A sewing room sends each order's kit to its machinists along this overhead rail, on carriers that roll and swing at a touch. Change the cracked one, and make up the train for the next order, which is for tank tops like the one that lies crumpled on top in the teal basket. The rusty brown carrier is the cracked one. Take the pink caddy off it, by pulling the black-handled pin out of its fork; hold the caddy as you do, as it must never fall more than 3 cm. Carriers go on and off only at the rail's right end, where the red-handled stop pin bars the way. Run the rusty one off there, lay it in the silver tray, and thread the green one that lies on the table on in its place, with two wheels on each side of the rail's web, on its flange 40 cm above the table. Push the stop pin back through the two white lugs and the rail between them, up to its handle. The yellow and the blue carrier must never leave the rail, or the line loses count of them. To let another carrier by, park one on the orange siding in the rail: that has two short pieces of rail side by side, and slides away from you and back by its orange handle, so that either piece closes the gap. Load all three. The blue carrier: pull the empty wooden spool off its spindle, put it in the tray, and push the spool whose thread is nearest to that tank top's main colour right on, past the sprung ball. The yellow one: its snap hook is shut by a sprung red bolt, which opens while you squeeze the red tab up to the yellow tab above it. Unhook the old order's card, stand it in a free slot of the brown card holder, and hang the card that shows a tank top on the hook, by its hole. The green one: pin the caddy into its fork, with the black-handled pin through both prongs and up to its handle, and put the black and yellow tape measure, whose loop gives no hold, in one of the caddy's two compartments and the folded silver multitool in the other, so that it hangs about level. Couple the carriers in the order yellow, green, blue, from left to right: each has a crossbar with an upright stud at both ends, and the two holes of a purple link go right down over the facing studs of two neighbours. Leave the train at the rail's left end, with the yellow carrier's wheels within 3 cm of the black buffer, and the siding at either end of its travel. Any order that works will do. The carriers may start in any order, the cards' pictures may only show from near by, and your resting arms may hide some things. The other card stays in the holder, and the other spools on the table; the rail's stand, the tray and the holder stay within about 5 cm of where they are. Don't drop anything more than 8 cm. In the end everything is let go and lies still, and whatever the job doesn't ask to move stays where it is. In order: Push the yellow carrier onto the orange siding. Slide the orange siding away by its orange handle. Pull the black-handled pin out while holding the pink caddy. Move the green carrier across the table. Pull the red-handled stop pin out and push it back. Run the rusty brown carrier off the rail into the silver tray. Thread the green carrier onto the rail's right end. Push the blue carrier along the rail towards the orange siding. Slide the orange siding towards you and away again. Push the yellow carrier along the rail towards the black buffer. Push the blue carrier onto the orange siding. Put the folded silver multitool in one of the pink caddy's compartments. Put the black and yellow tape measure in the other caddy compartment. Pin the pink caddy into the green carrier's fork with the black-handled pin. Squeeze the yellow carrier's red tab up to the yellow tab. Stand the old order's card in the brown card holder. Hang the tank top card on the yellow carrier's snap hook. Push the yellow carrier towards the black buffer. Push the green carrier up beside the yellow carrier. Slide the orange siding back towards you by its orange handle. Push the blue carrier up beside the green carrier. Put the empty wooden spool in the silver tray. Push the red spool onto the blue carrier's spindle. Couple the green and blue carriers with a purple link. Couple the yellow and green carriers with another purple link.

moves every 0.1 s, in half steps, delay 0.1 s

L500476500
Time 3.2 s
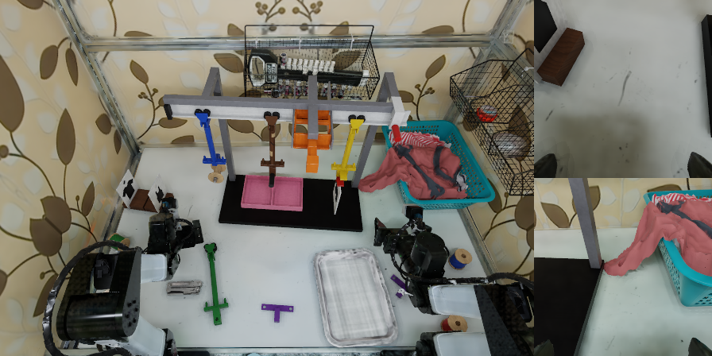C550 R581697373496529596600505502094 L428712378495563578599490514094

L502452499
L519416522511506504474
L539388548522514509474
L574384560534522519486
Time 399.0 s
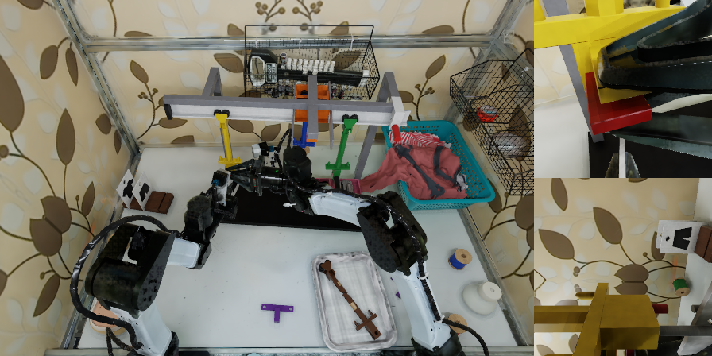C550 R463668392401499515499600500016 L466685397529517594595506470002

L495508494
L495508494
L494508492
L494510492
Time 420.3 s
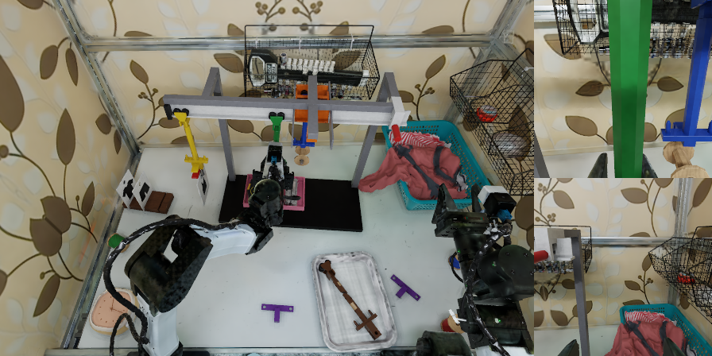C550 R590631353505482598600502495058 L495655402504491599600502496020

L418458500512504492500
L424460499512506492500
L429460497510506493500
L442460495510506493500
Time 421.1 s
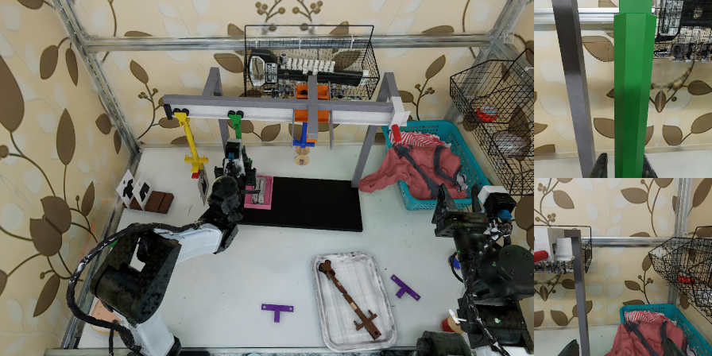C550 R590631353505482598600502495058 L474654404504489599600500496020

L489468492509504496500
L494468492509504496500
L494468492509502496500
L494468492509502496540
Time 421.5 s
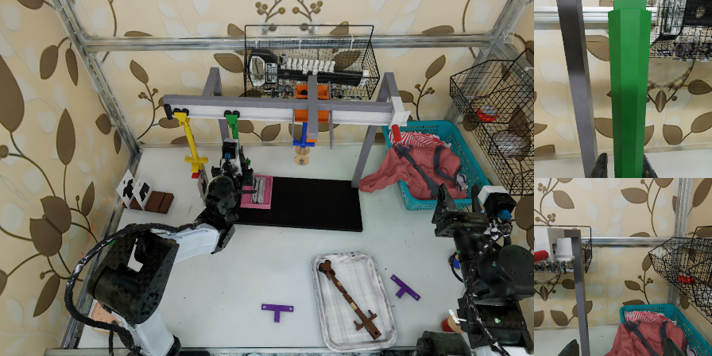C550 R590631353505482598600502495058 L473654404506490599600500494020

L491468491509500496540
L492472493507500497530
L496482495505500497509
L499494498502500499505
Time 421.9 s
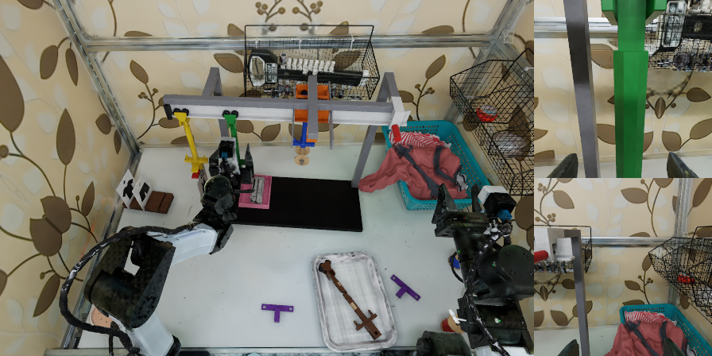C550 R590631353505482598600502495058 L472649403505485599600498494068

hold
L501504502
L501504502
L505504496
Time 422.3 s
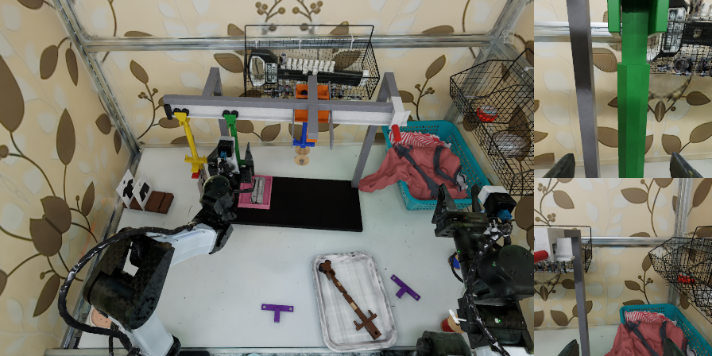C550 R590631353505482598600502495058 L472649403505485599600498494068

L506504490
L503504479
L499500470
L498494463
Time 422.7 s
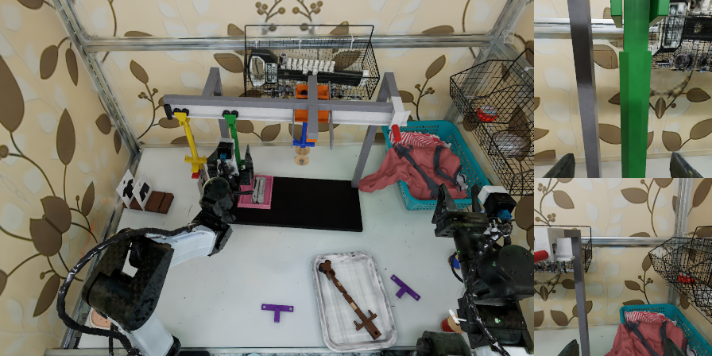C550 R590631353505482598600502495058 L471651401506486599600498494068

L501492462503498501500
L501494451
L495498440
L494496432
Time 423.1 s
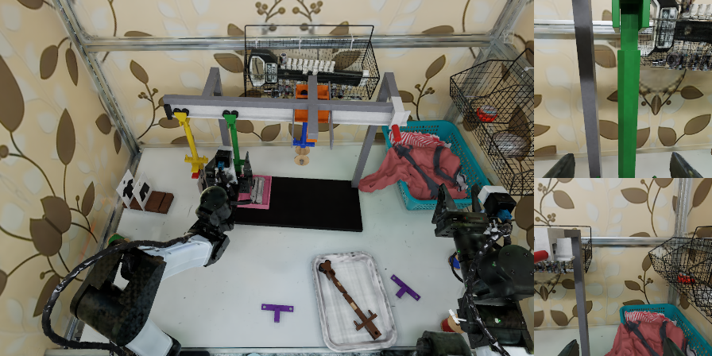C550 R590631353505482598600502495058 L472651393507487599600498492068

L493492430502498499500
L495492453
L496498478
L497506499497496504500
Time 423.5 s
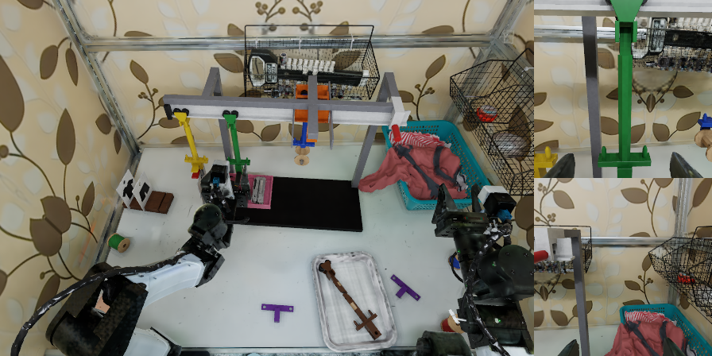C550 R590631353505482598600502495058 L471648384508484598600496491068

L501512502495496504500
L501512502497496504500
L501512502497496504500
L501512502497498504500
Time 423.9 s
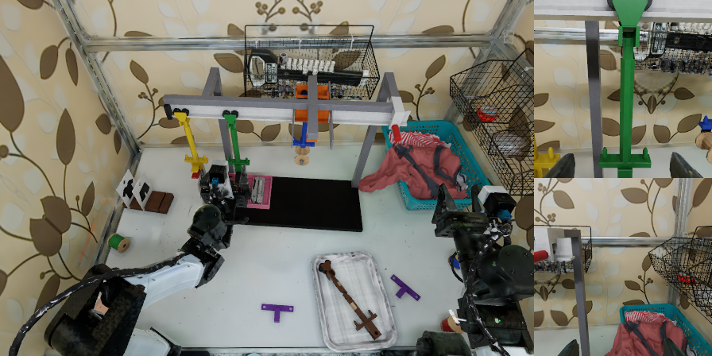C550 R590631353505482598600502495058 L471648384507484598600496493068

L504510503
L504510503
L504508503
L501504502
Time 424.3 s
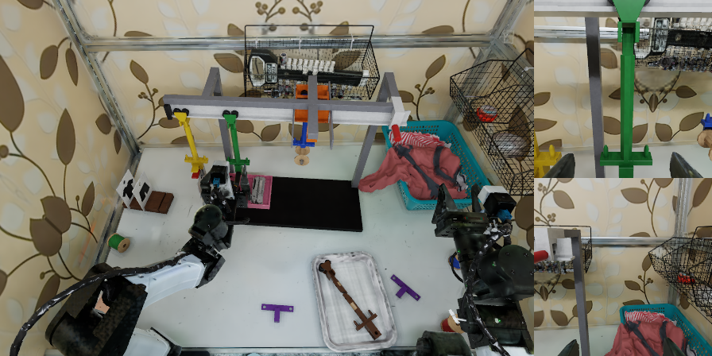C550 R590631353505482598600502495058 L471649384506485599600498493068

hold
hold
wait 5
R486498503500500500485
R469496504500500500485
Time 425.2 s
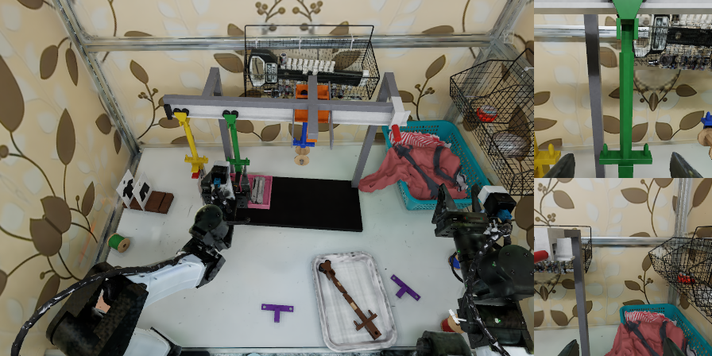C550 R589631353505482598600502495052 L471649384506485599600498493068

R435490509500500500491
R420484514500508500500
R401474517500516500500
R400460518503526501500
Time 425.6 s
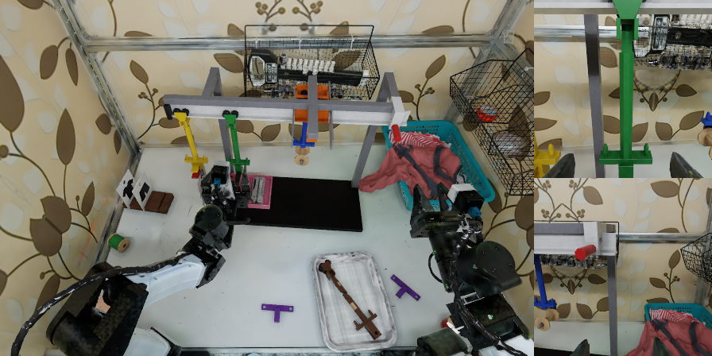C550 R569633356491487599600501509043 L471649384506485599600498493068

R403444516506532504500
R408438516509536509500
R411434514511534513500
R408434512510528515500
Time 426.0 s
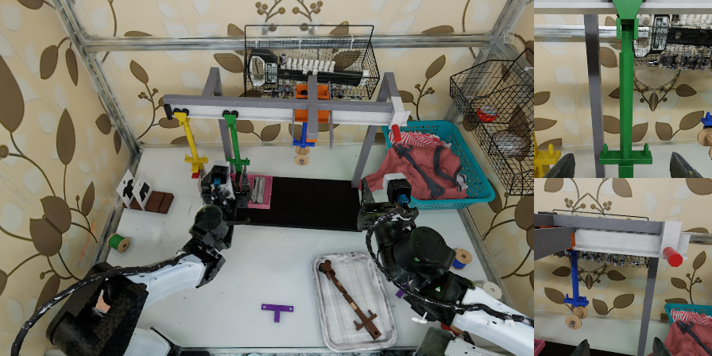C550 R544631360496489599600495503043 L471649384506485599600498493068

R407438510509522514500
R409436509508518516500
R416448510506514513500
R422460509503512510500
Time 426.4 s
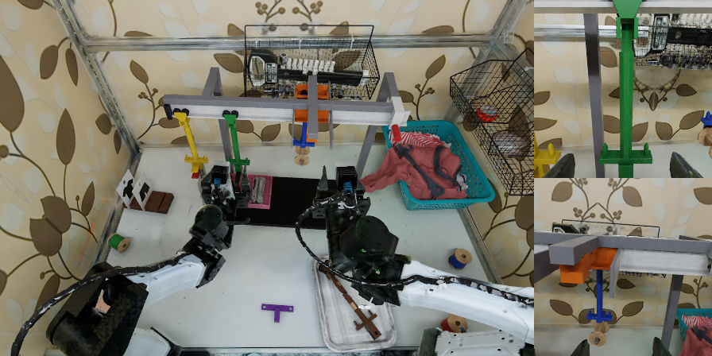C550 R525625362503487599600498497043 L471650384506485599600498493068

R445472507501510506500
R462476503500508504500
R483484502502506504500
R493488499
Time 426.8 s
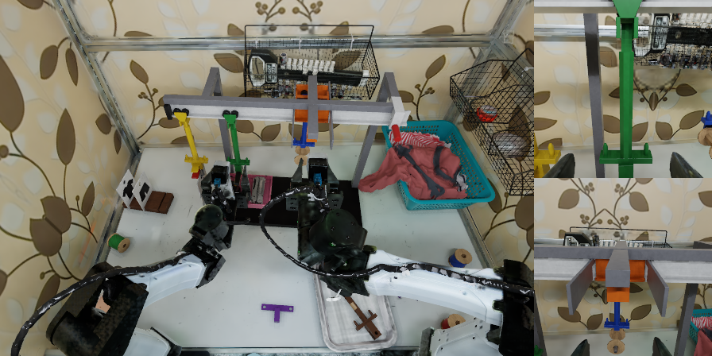C550 R517622363506487599600500494043 L471650384506485599600498493068

R497492499
R497494499
R495496498
R493496499
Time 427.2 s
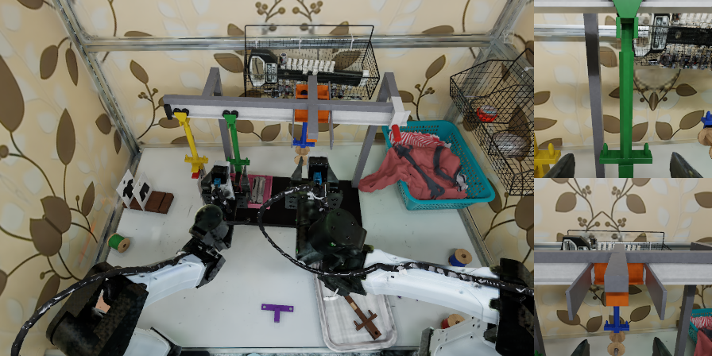C550 R517621363508486599600501492043 L471650384506485599600498493068

R493496499
R496496500
hold
hold
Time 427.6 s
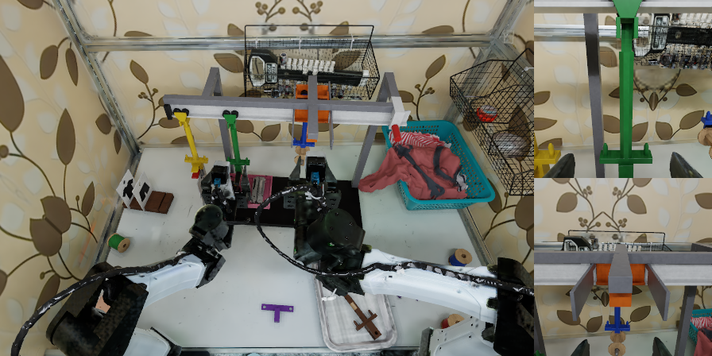C550 R516621363508486599600501492043 L471650384506485599600498493068

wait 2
R499502507
R499502512499498498500
R499502521
R499502525
R500500536
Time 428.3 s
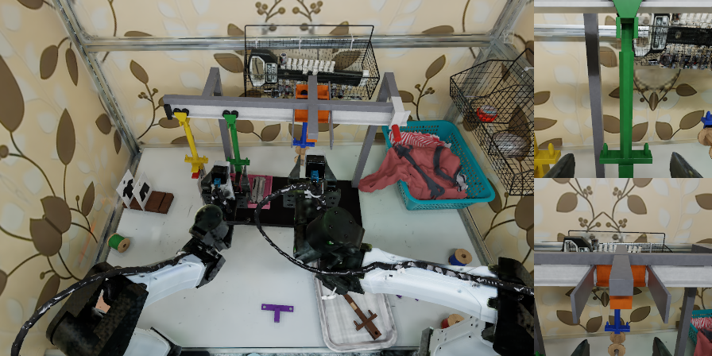C550 R517620365508486599600500492043 L471650384506485599600498493068

R497502539
R496502542
R494502543
R494502543500494500500
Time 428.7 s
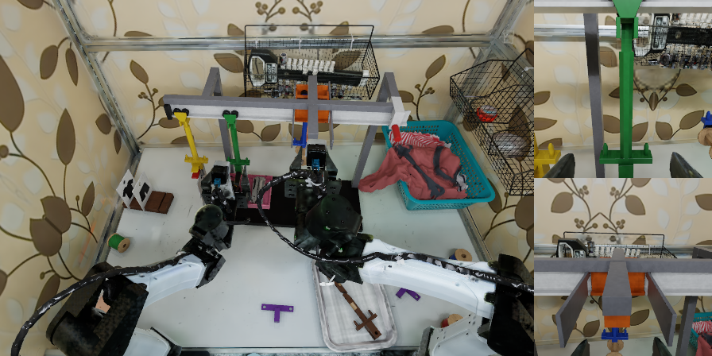C550 R517619370509486599600500491043 L471650384506485599600498493068

R496502542500494500500
R494504538498494501500
R494504534498494501500
R496500524
